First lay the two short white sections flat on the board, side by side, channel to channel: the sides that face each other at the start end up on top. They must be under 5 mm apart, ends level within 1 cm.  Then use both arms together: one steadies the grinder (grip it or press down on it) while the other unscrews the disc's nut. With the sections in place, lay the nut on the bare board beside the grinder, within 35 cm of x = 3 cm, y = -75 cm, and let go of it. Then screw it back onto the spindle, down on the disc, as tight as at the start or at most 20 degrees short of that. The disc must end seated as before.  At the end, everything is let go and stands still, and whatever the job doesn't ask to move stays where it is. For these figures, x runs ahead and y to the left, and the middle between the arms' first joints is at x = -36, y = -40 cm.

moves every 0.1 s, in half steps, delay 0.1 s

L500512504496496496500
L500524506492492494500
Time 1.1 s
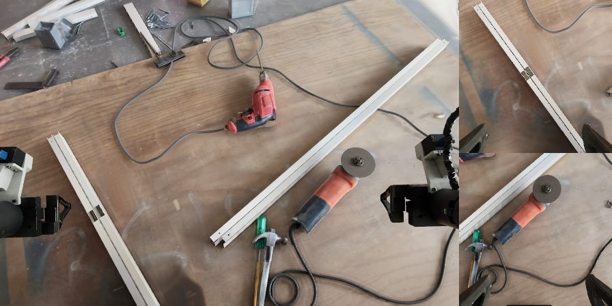C561 R580638302497588548600501504093 L407639298500587549600498503094

L501556516481480483484
L503586524469470474484
L504622534456456464472
L506646540448444455480
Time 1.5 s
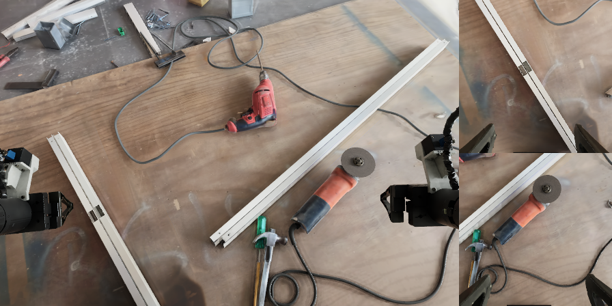C561 R580638302497588548600501504093 L406651301503593537598490516070

L508658542446440451473
L508660542448438451483
L504652540458444458482
L498646540468452466491
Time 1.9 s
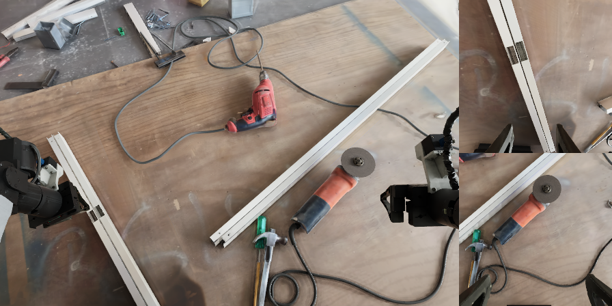C561 R580638302497588548600501504093 L407675307516598513588480543041

L494620532481468477495
L493600528493480486500
L493566520498488492500
L495544514500492496500
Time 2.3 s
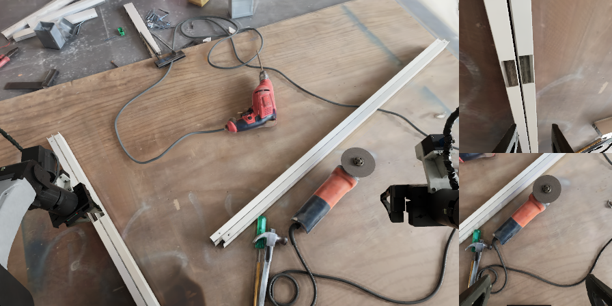C561 R580638302497588548600501504093 L405696312525597506578477558035

L498524508500494496500
L500514498498496496500
L502510492494496496500
L503510488492496494500
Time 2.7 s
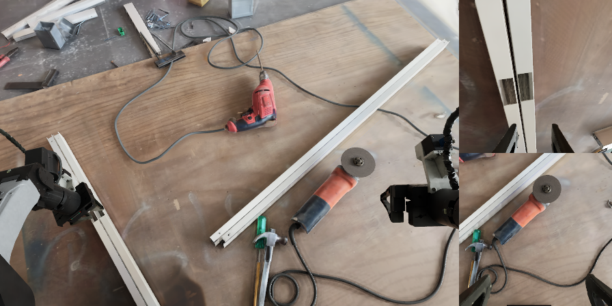C561 R580638302497588548600501504093 L405698315524597509578475558035

L503508486492496494500
L503508486492498494500
L503508486492498496500
L505506486492498496500
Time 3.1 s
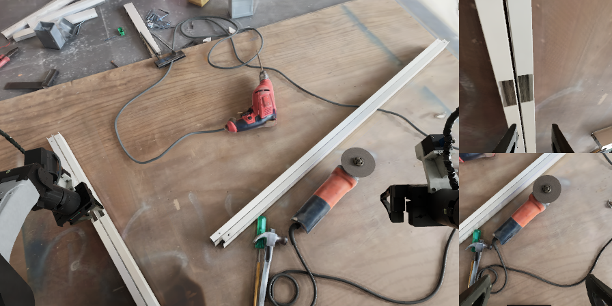C561 R580638302497588548600501504093 L404698314525596509577475559035

L505504488494500498500
L502502492
hold
hold
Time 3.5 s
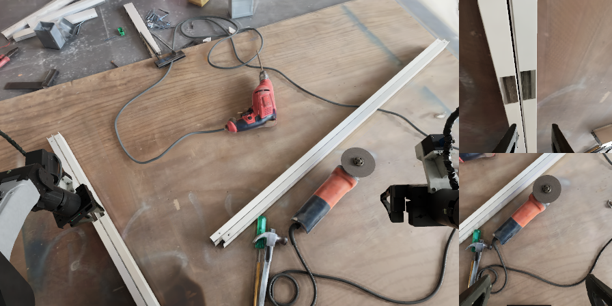C561 R580638302497588548600501504093 L405699313526596506576475560035

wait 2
L500508500
L502518496
L502524496500500500504
L502526500
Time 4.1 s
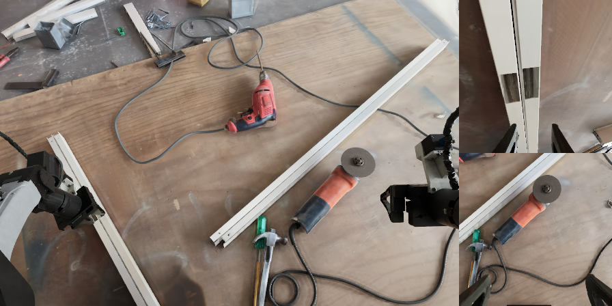C561 R580638302497588548600501504093 L406701311527596504576476560036

L500520508506498502500
L499518512508498502500
L497516514508498504500
L497514516510500505500
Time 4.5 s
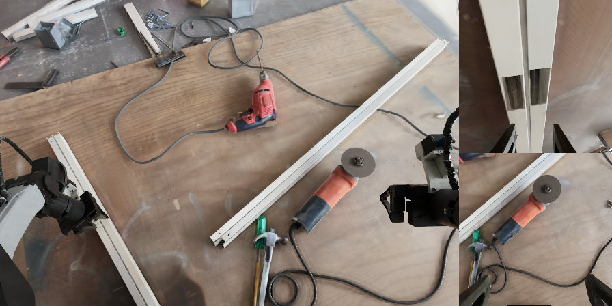C561 R580638302497588548600501504093 L406705310527596504576476561038

L497512516510500505500
L497514516508500504500
L499516512508500504500
L499518512508500504500
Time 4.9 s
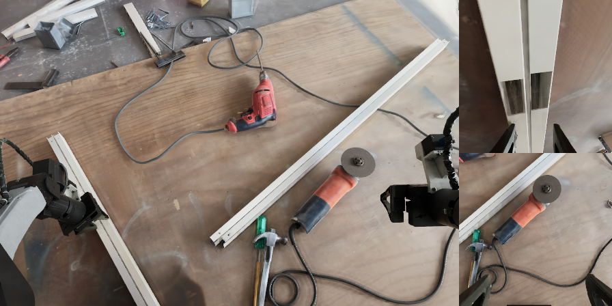C561 R580638302497588548600501504093 L406705310527596505576476561038

L499520512508500504509
L497520512506500504509
L497520512504500504515
L496522508502500506511
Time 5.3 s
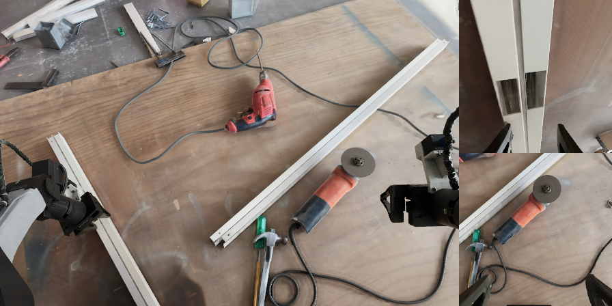C561 R580638302497588548600501504093 L407705311529596508575473561050

L494524506502500508506
L490526503499502510500
L490526503499502510500
L490526503499502510500
L490526503499502510513
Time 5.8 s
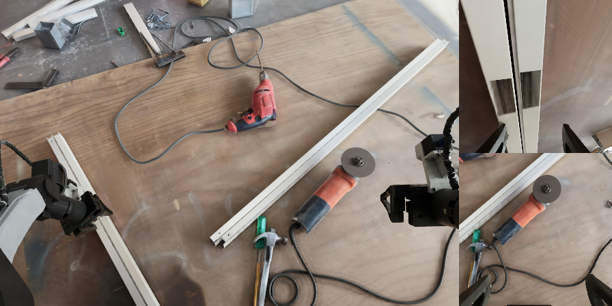C561 R580638302497588548600501504093 L407705311529595509574472561055

L488526503499502510513
L484526499497502510522
L480528495495502510515
L476528491496502508519
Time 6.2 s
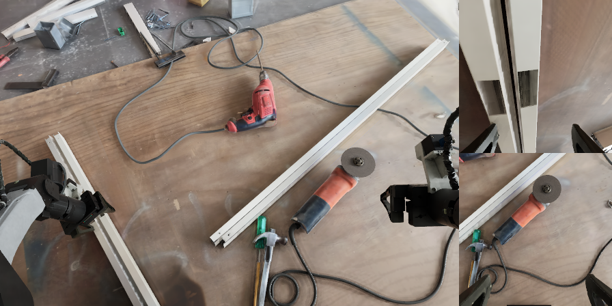C561 R580638302497588548600501504093 L407704311528596509574472561081

L475524489496504506512
L478508491494506508507
L476486495493506512500
L476472495489506521470
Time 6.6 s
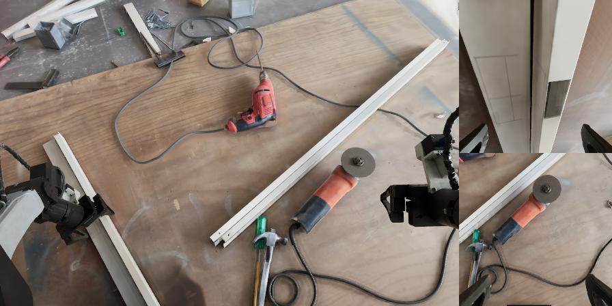C561 R580638302497588548600501504093 L404708308526596504574477563092

L474466497486504531470
L480472497486504539460
L486480495484504543460
L492484498488502533460
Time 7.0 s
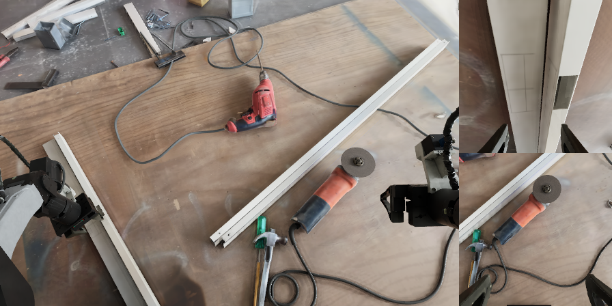C561 R580638302497588548600501504093 L402705307514599497578491562033

L488484503495500524467
L486486507499498514481
L487488509501498510500
L491488512504500508500
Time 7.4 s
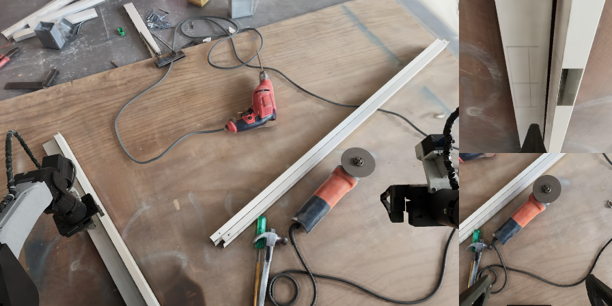C561 R580638302497588548600501504093 L402705306507600493579499562000

L491488512504500508500
L493490510504500506500
L496492506
L498496504
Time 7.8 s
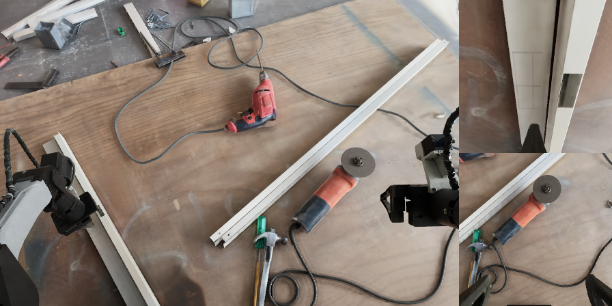C561 R580638302497588548600501504093 L400704307504600494578501563000

L500496502
L502496502
L502496502
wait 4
L502506500
L502514500504500502500
L502534502506500504500
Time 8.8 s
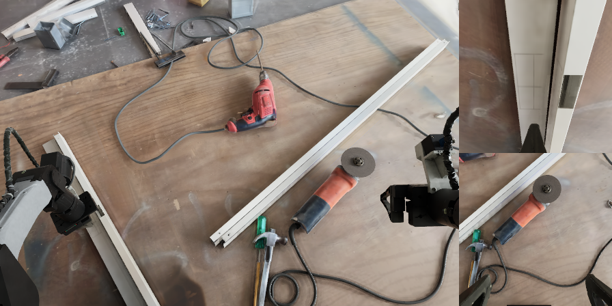C561 R580638302497588548600501504093 L400704308503600495578501563000

L504552500508500506500
L514546509510500509500
L521532521514500509500
L526516533516500509500
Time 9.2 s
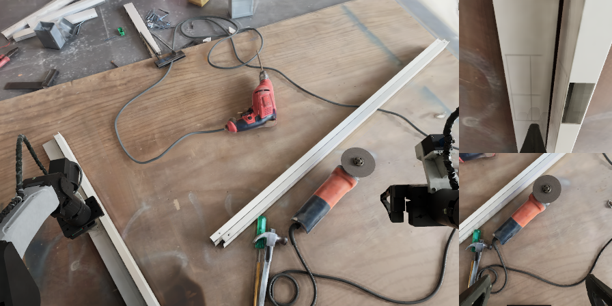C561 R580638302497588548600501504093 L402710308501600497579502562000

L526510533516498509500
L527508529513496511500
L529508528514496509500
L534504540521496515500
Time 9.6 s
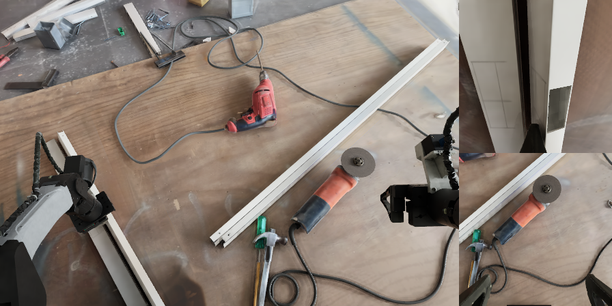C561 R580638302497588548600501504093 L408710313496600503579501561000

L535502550527496521500
L537498562537496528500
L536494570542494530500
L527502567548492535500
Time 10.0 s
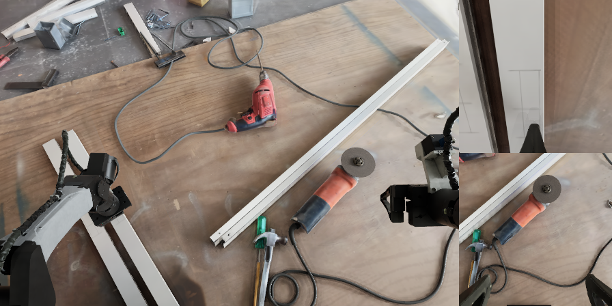C561 R580638302497588548600501504093 L416710320486598516581502559000

L521512565552492537500
L504528546546492532500
L490534534543492526500
L467524514521492511500
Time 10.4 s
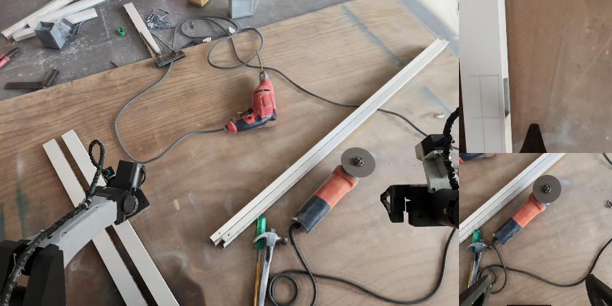C561 R580638302497588548600501504093 L421714325472590534581503559000

L454512500500492496500
L448502489485494485500
L447502475475496479500
L460502470473502477500
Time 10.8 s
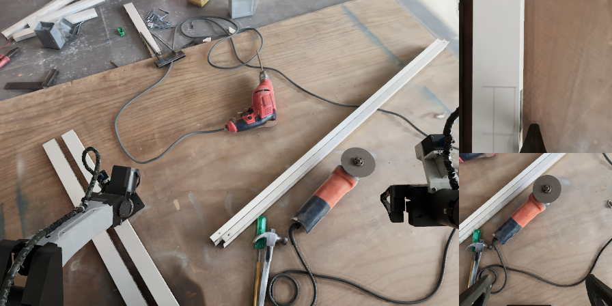C561 R580638302497588548600501504093 L414715324473592530577501564000

L470506462473506479500
L478508461475508483500
L482510463479508487500
L489508471484506491500
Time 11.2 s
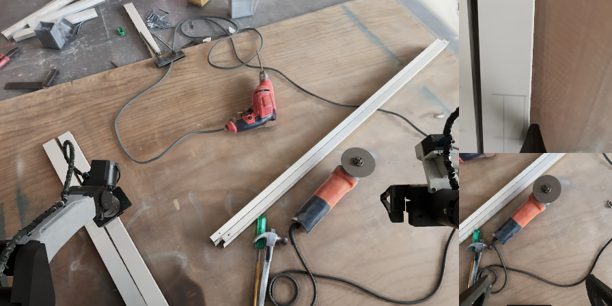C561 R580638302497588548600501504093 L410715321483596521577500564000

L493508480490506495500
L495508486492504498500
L493506490494502498500
L491506489
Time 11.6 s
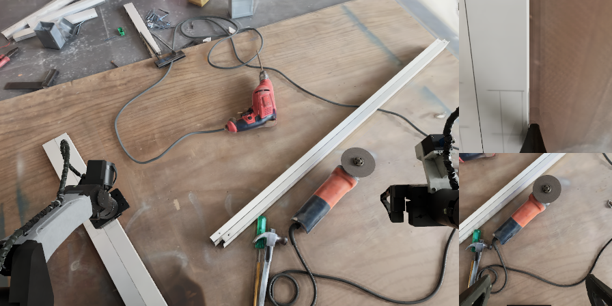C561 R580638302497588548600501504093 L410715320485597519578500563000

L490506491
L490506493
L492506494
L494506494
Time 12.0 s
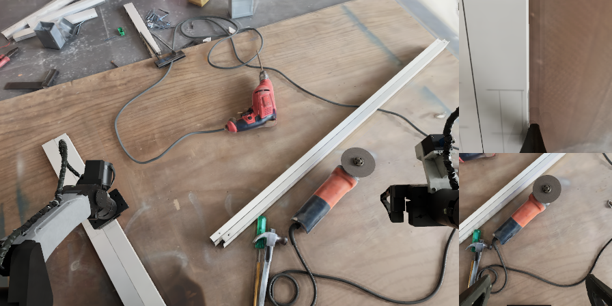C561 R580638302497588548600501504093 L409715319486597518578500562000

L496506496
L496504496
L498504496
L498504496
L498504498
L498504498
L498504498
L498504498
L498504498
L498504498
L498504498
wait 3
R500502504500502500500 L506492502
R502506508498504502500 L510484507500502502500
R503514518498512504500 L527456517502504500500
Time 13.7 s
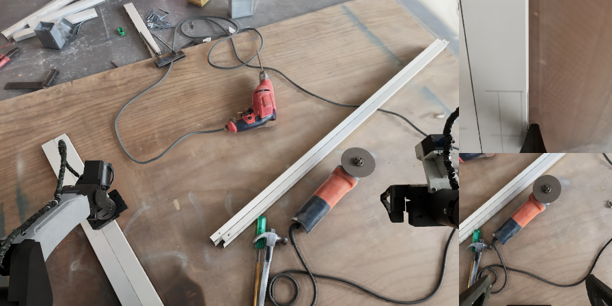C561 R580638302497588548600501504093 L409715319486597517578501562000

R505520528496518506500 L544430530504508500500
R506530544494528508492 L582402532512520499500
R507536556493534510492 L619384526518530497500
R508544571493544512489 L650382500522540495500
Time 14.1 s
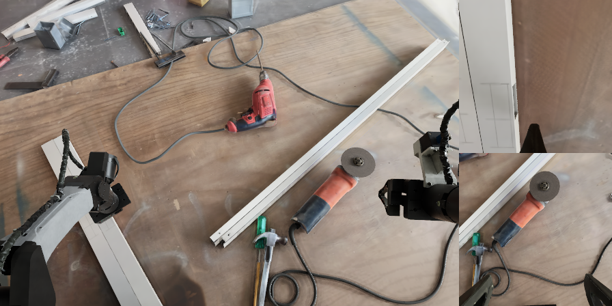C561 R580643306498590543600505494086 L417707322485597518583502555000

R512548577493550512493 L663376486526546493500
R512550583493554514490 L671390483530548492519
R514550585493558514493 L673406483530550492519
R513546589495560514490 L681424487531552490533
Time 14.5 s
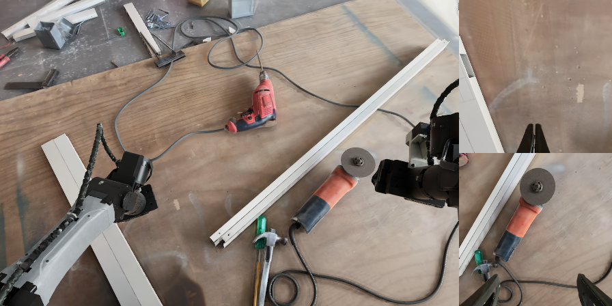C561 R581653317501594534595509471073 L442694317492595530595498530018

R511538591497560512493 L685434492533552490519
R511534591499560512490 L690438502537554486529
R512536587497558512494 L698438510539554484519
R512542585495558512491 L702448514537554484529
